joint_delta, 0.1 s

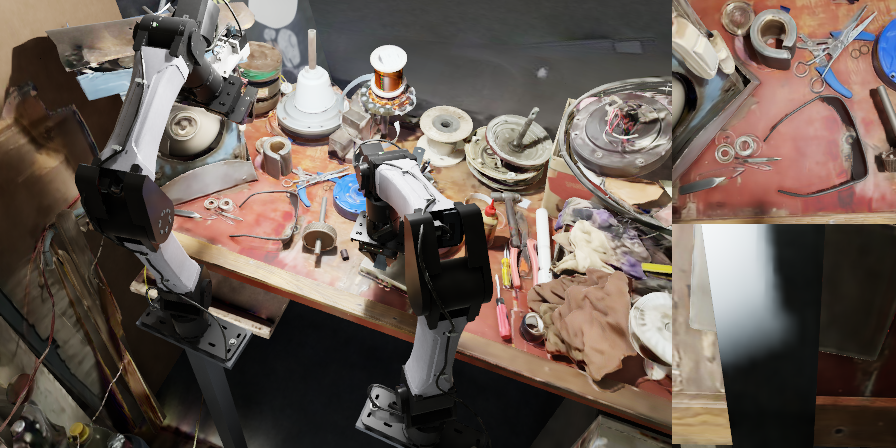R joints 38 94 72 -65 5 33, 239 -53 109, 7 -4 -100, 9 -100 4, 25. L joints 13 76 99 -84 6 12, 276 279 321, 49 2 -87, 0 -100 -2, 92. Camera -400 -253 999, 58 27 -77, 43 -90 0

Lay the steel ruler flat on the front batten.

R498463534457486343475
